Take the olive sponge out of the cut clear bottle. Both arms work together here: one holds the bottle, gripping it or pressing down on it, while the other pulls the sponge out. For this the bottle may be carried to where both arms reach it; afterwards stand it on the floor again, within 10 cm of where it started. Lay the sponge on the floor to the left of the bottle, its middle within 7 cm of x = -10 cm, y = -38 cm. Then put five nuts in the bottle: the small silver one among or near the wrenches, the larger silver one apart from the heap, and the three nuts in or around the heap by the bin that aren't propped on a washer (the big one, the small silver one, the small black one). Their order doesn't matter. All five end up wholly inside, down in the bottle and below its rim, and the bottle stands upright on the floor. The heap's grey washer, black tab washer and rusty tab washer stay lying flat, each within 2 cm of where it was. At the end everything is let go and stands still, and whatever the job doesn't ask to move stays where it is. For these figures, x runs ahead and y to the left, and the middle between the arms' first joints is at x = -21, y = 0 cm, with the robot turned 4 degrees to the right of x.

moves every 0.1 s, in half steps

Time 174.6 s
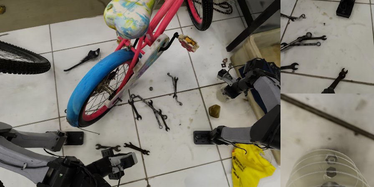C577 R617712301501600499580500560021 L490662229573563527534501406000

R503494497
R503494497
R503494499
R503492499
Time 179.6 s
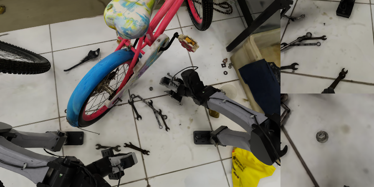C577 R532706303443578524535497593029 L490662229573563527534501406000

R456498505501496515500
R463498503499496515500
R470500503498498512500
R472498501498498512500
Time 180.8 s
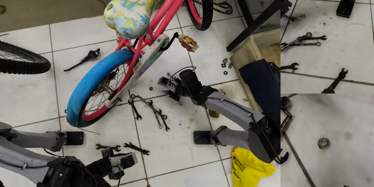C577 R529707303441577524534498594029 L490662229573563527534501406000

R479496501499498510500
R480494502499498508500
R480494502499498508500
R483496501499500508500
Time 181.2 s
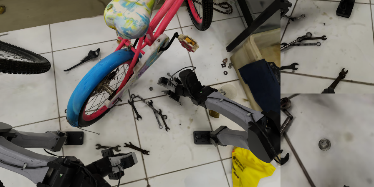C577 R529707303440577524534498594029 L490662229573563527534501406000

R483496501499500508500
R483496501499498508500
R483498501500498506500
R484498499500498506500
R485498499500498506500
R485498499498498506500
R485498499498500506500
R485498501498500506500
R485498501498500506500
R485498501500498506500
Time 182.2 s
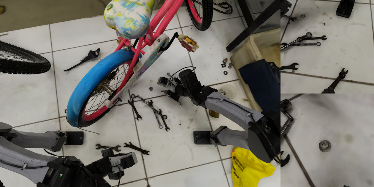C577 R528706303440576524534498594029 L490662229573563527534501406000

R464506507500498506513
R443516513500498506513
R424522519500500506507
R415512533504502508500
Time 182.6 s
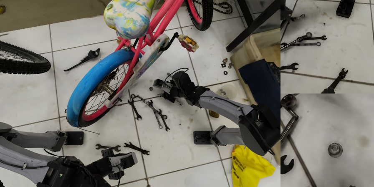C577 R523712301440578518531502595041 L490662229573563527534501406000

R427508543509506511500
R442512542509506511500
R461514536508506509500
R467510529508506507500
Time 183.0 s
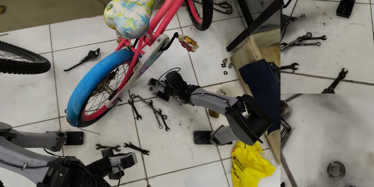C577 R518718304440578519532502595041 L490662229573563527534501406000

R467500529510504509500
R468494527510504509500
R470496526508504509500
R474496523506504506500
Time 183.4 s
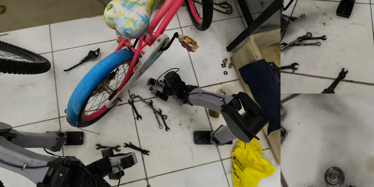C577 R516719305439577520532501595041 L490662229573563527534501406000

R474496521506504506500
R474496521506504506500
R472498522506504506500
R474502523506504506500
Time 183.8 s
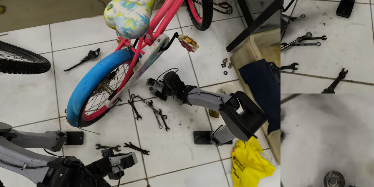C577 R515720305439576521533501594041 L490662229573563527534501406000

R474508521506502506500
R480508517505502504500
R483514513
R488520511
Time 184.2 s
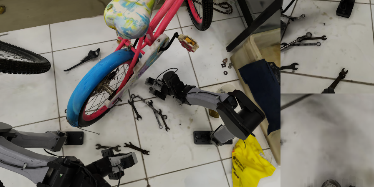C577 R513720307437574522533500595041 L490662229573563527534501406000

R489520509
R492520506
R497520503
R497520503
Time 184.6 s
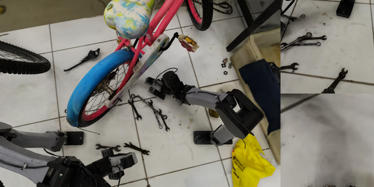C577 R512720307436573523533499595041 L490662229573563527534501406000

R497520503
R497520503
R497520503
R497520503
R500520500497504495500
R503520499497502495500
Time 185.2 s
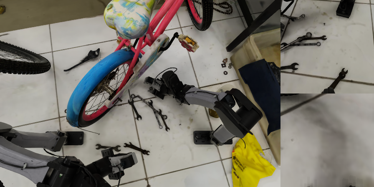C577 R511720308435572524533499594041 L490662229573563527534501406000

R503520497496502494500
R506520496496502494500
R506520494496502494500
R506520494496502494500
R508520494496502494500
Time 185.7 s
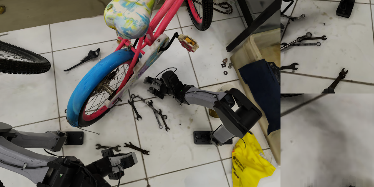C577 R511720308435572524533499594041 L490662229573563527534501406000

R506520494496502494467
R506520494496502494467
R508520496496502494483
R509520497496504492490
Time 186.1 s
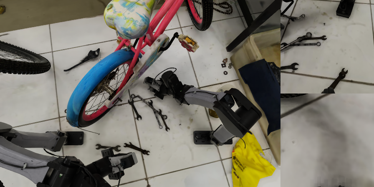C577 R511720308435572523532499595019 L490662229573563527534501406000

R509518497496504492490
R509520497496504494490
R511520497496504492490
R509520497496504492490
R509518497496504492490
R511518497496504494490
R511520497496504492490
R509520497496504492490
R509520497496504492490
R509518497496504494490
R531476489496504494506
R550434483496504492500
R570394472496502492500
R576362472
